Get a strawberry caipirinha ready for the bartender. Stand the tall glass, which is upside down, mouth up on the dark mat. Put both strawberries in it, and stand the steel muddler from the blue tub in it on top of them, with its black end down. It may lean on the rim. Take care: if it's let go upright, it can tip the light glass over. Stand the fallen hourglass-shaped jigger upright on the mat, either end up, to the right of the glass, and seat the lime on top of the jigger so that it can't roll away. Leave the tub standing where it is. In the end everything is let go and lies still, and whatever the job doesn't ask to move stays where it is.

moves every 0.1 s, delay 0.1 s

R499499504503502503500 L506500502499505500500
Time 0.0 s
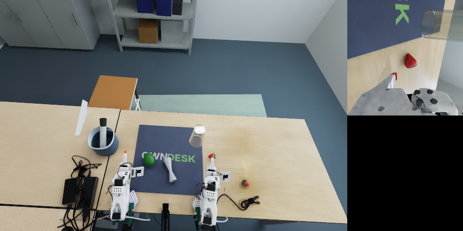C557 R554729321520567571497573432115 L448730325498570572490571431115

R497497510506501504500 L511498505499507500500
R497495515509503508500 L518498504497513501500
R495495517511505511500 L522496504497515502500
R494496518511504513500 L524495502497516501500
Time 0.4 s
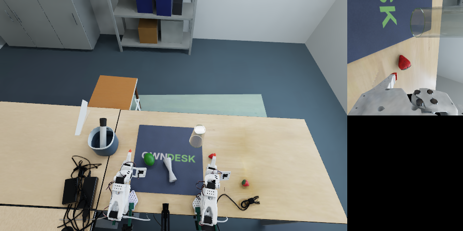C557 R554727326518560578482580442115 L455731326510574567476567430115

R493497518511503513500 L524495500496516502500
R492497517510503513500 L524495499497516502483
R492497517510502514500 L524495499497516502483
R492496518510502514495 L524496497497516502472
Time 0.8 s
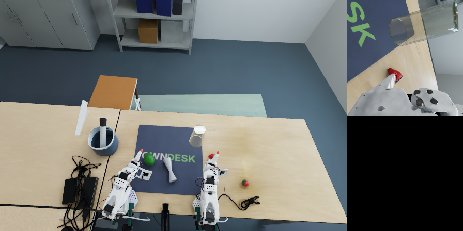C557 R551726334512550585459581458115 L467730325524579556453560435098

R491496518510502514495 L525495497497516502481
R491495517510501514493 L525497496497516503472
R491494517510501515495 L526497496497516503481
R491494517509501515494 L528500496497516503472
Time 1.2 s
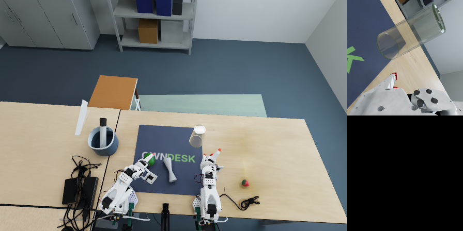C557 R549724341507541591439574471107 L477729322532584543434553446066

R490494516509501515500 L530501496498516503481
R490493514509500515494 L532504495497516503484
R490493513509500515500 L533505494498516503493
R489493511510500516494 L532505491498516504500
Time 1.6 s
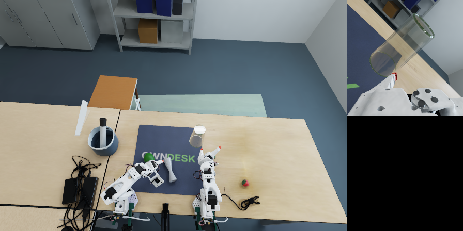C557 R546722347502531595422559482101 L490732318536588530419545464048

R489494509508499515500 L530503491498514503500
R492496505505498508500 L519501495499508501500
R491495504506498509500 L512500497500504500500
R489494504508498515500 L512500496500505500500
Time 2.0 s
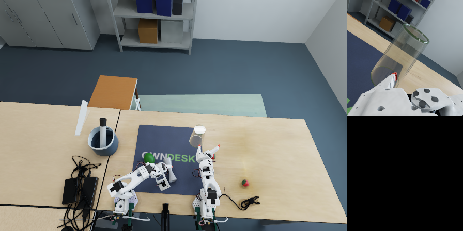C557 R544720349498524597413547486098 L498732316537590524413543474047

R487495503508497516500 L508500498
R487495502507497516500 L503499502
R487497503507496517500 L501499503
R487498504506496517500 L501499503
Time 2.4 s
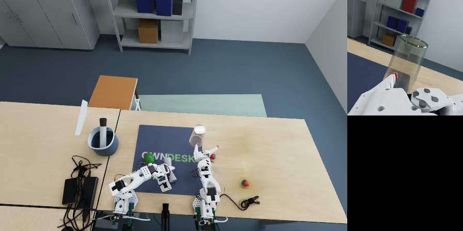C557 R540719350492513599404525489098 L500733314538590523412542477047

R489500505505496513500 L501499503
R490499505505497510500 L501499503
R491500505503497509500 L501499503
R492498505504497507500
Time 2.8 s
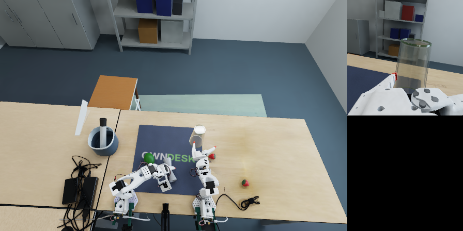C557 R537719352488507599401508487098 L500733315538590523412542477047

R493499504503497506500
R492500505503497506500
R493499503503497504500
R495498501502498501500
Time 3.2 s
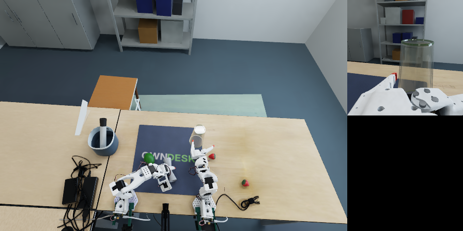C557 R536720354486504599401499486098 L500733315538590523412542477047

R496498500
R496498500
R496498500
R496499499
R498499500
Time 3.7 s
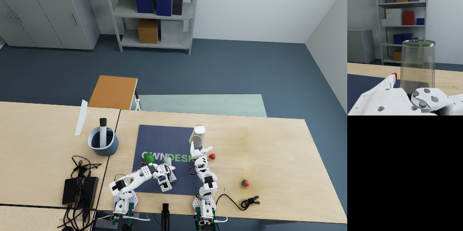C557 R535719354485503599401499485098 L500733315538590523412542477047

hold
hold
R500499507 L503506501
R501499515501501500500 L506512503499500501500
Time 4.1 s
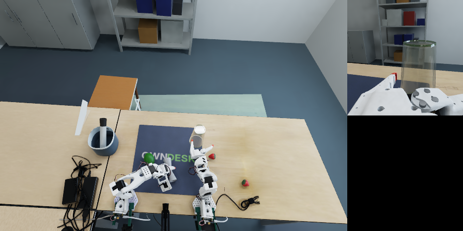C557 R535719355485502599401499485098 L500733315538590523412543477047

R502500521500502500495 L508517504
R503502523499502499495 L510518505
R504500518500502499492 L508513504500500500494
R505501512500502500495 L506508503500500500494
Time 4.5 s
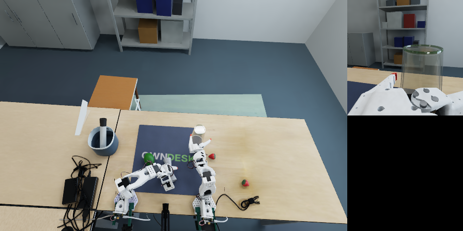C557 R534718363485500599401499485091 L504740317536591522412541477044

R505501506499502500460 L504503502500500500460
R505501502499502499460 L502501501500500500460
R504501501499502500460 L501500500500500499470
R503500501500501500460 L500500500500500500484
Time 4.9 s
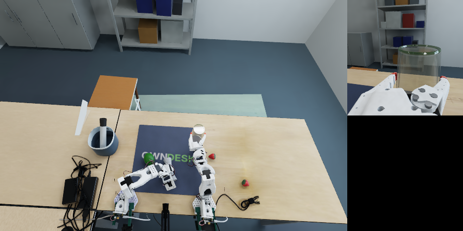C557 R534718364486500599401499486065 L505741318536591522412541477017

R504500501500501499460 L500500500500500500484
R504500501500501500460 L501501500500500500484
R502488501501501500490 L501491501
R502476501502501500490 L501481501501500499490
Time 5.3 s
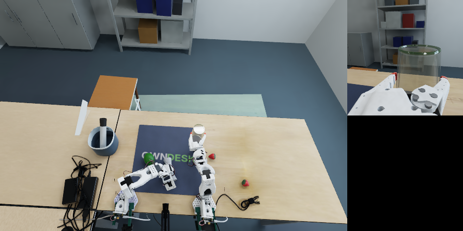C557 R535718365486504599401499486065 L504740317535591521411539477017

R502479500504501493490 L501479506501495495490
R502482500507501486490 L504479512502489489490
R499488500507500482490 L504485513501485488490
R496490499507499482490 L503487515500484487490
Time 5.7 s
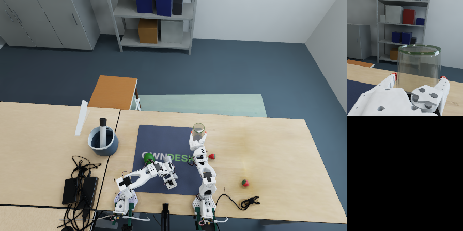C557 R535716365487505599402515486065 L505735320540588525418546467017

R495490499507499481490 L503488515501485486490
R495490498507498481490 L502490513500485486490
R495491498507499481490 L501490513499485486490
R493490498508498481490 L501489513499485486490
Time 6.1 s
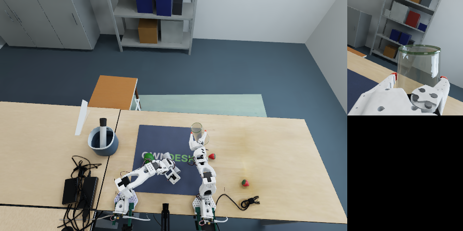C557 R535716364487504599411542486065 L507733325548581534437559450017

R492489498508498481490 L499489512499486486490
R492490497507498481490 L497489513500486485490
R493491497507498482490 L496490513500486485490
R492490498508498481490 L495490513499486485490
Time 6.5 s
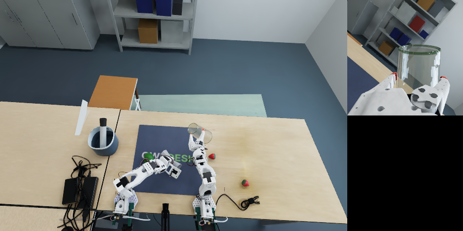C557 R532715364484503599429569486065 L506730330555570544464568436017

R492491498508498481490 L493490512499486485490
R494493498508498482490 L492489512500486485490
R495496498508499481490 L491489512500487484490
R496499499507499481490 L490489512500487484490
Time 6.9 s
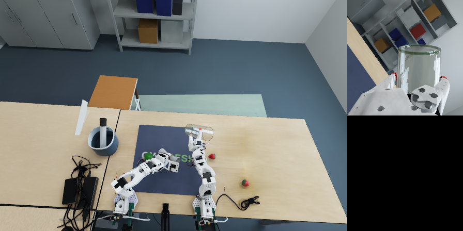C557 R531714363483500599448585491065 L503728335559561553489571431017

R499501500506501481490 L490489512500487484490
R501502500506501481490 L490489513501488484490
R502502500506502481490 L490489513501488484490
R501503500506502481490 L490490513500488483490
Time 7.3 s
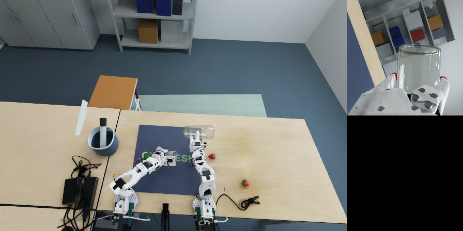C557 R531718363483500598478597496065 L498725340560547565521569431017

R501503500506501481490 L492490514500489483490
R503504499506502481490 L492491515500489483490
R503502499507502481490 L494494516499489483490
R504503499506502481490 L496495517498490484490
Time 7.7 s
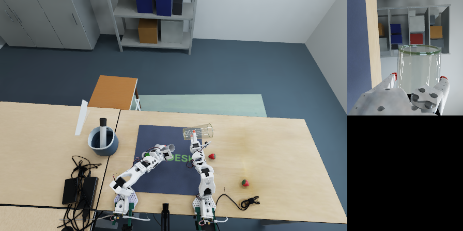C557 R531721363483499599503600502065 L496723345559536573544561434017

R504503498505502481490 L499494520498491483490
R504501497506502481490 L503492523499492482490
R502500496506502481490 L506494525497493482490
R502500495505502481490 L509494526496493481490
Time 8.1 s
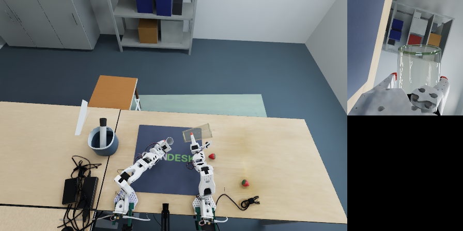C557 R532724362484498599534594507065 L498723355556527578567540438017

R500498493505501481490 L511493525496494481490
R497497492505500481490 L513493524496496481490
R497494491506500481490 L516492519497497481490
R496489491507499481490 L517492515496499482490
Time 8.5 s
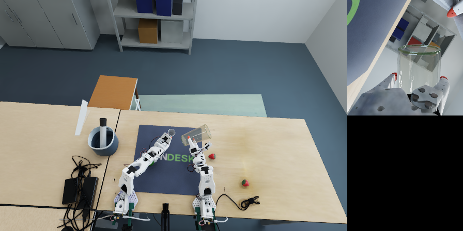C557 R532726359484501599556582509065 L502722363557519580578519440017

R495488490507499481490 L514496510497500484490
R495489490507499481490 L510498506498500485490
R494489490507498481490 L506506503499500491490
R492489490507498482490 L503507501502500497490
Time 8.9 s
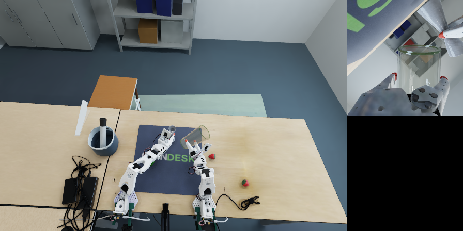C557 R531724354482501598579559514065 L505725367558513581581501442017

R492491492507498482490 L502503500
R493492492507498481490 L502497500
R493493494507498481490 L502493500
R493493495506498481490 L502493500502501498490
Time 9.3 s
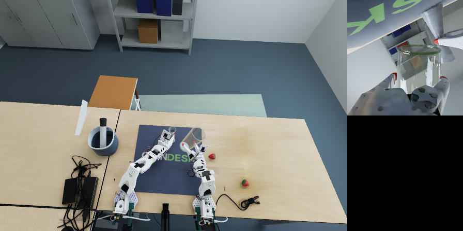C557 R530724352480502598591537518065 L505727367557514581581501442017

R493495497506498481490 L502493500
R493498498506498482490 L502493500502501498490
R494504499505498485490 L502494500
R495507500504498488490 L501495500
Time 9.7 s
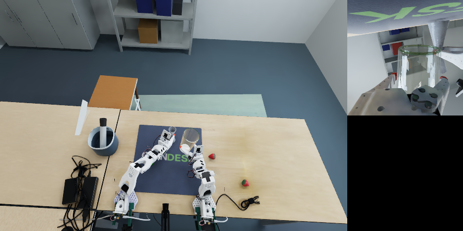C557 R528727351478504597597509522065 L505726367558513581581501442017

R496505501504498491490 L501497500
R496501501504498496490 L501497500
R497501501504499499490 L501498500
R496501501504498500490
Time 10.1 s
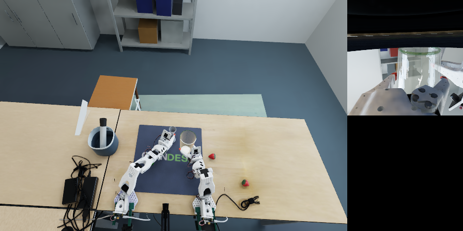C557 R528730351477504597597503523065 L505726367558512581581501441017

R496501501503498500490
R497501501503499500490
R497498501504499500490
R497496501504499500490
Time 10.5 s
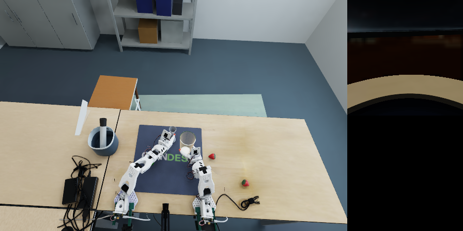C557 R528732351477505597597503523065 L505726367558512581581501441017

R497494501504499500490
R497494500503499500490
R497494500503499500490
R497494500504499500490
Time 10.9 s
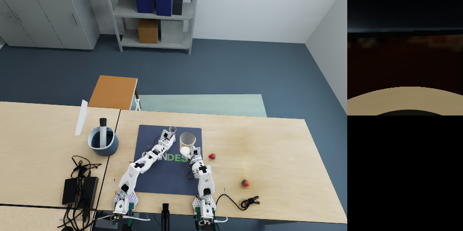C557 R528732351477504597597503523065 L505726367558512581581501441017

R498495500503499500490
R498497500
R499498501
hold
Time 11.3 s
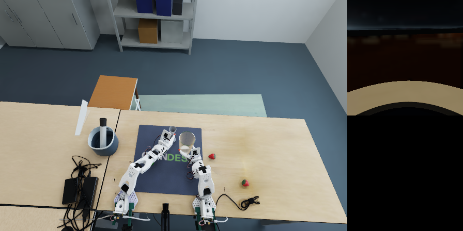C557 R527731351476502597597502524065 L505726367558512581581501441017

hold
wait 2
R500500501501500499490
R499499503502500499490 L499500500
R499503502
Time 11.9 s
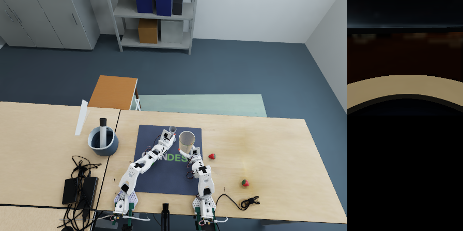C557 R527730352476499597597501524065 L506725367558512581581501441017

R500508501
R502507500500501499528
R503503500500501500528
R503502500500501500524
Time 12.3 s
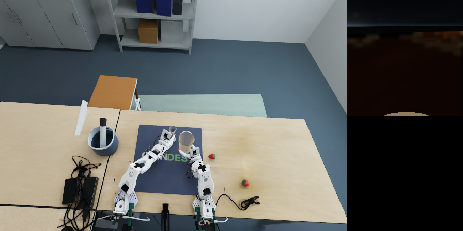C557 R527730353475497597597501525084 L506725367558511581581501441017

R504506499497501499508
R507506491495502499500 L499504499
R510507484493503498500 L500506499
R511505477489503497500 L499508500500500500490
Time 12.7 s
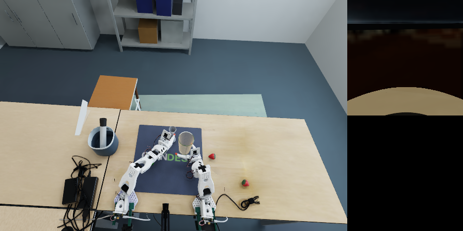C557 R527730350476498597597501524092 L505725367558510581581501441017

R511503474486503497500 L499510499
R510504476486503497500 L500507499
R509505479487503497500 L499505500
R508505485488503499500 L500505500499500501528
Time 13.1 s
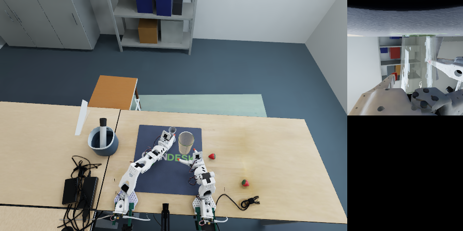C557 R531728341479513597598501521092 L505727367558510581581501441019

R509505488488504501500 L501504499500500501528
R510505492488506505500 L501503499500500500524
R511506494488508507500 L501505498499500501507
R513507494486509509500 L498505492498501501500
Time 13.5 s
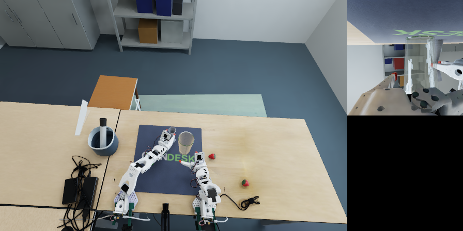C557 R534728338484526595599509514092 L505726367559507581581501441043

R513507494487510509500 L495506485498502502500
R513507494487511510500 L490504480
R513508493485512511500 L486503477
R513506493487512511500 L495501472499504501500
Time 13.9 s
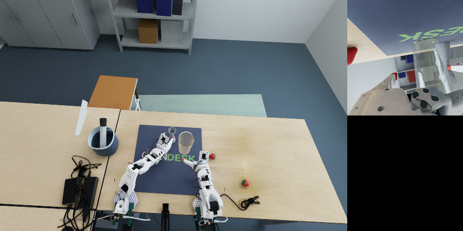C557 R538731336493543590597523497092 L502725359560507580580501440043

R513505494488513510500 L506500467499508501500
R512506494488512510494 L514500466500511500517
R511505495488512510494 L517502467500512500517
R509505496491509507500 L512505477499508501511
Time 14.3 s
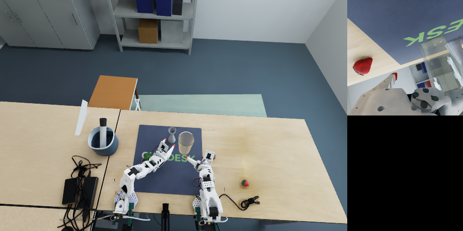C557 R542731334500554584592533479087 L508724346571505570570501429058

R509505497491510507494 L513503482500507500525
R510508496487513510495 L518501480501509500524
R510507496486514511492 L524501482501510500533
R511508496486515510494 L526500487501509499521
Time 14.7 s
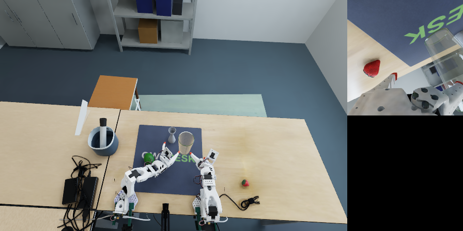C557 R545731334504562578584540463081 L514722339578501562562501422087

R511508497487515510491 L522501495501506499513
R510508498486515510494 L517504500500503501500
R510508498486515510492 L509506501
R510507499487516510494 L503506499
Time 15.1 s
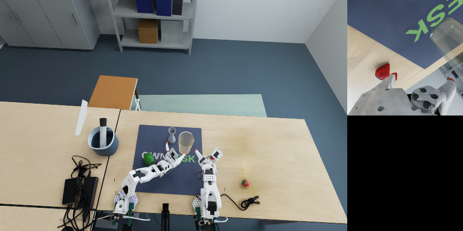C557 R548731334509574567569543442072 L521720338582497558558501418099

R510508499487516510491 L500507499
R510508499487516509494 L500506499
R510508498486517509492 L500507499
R509507498487517509494 L500507499
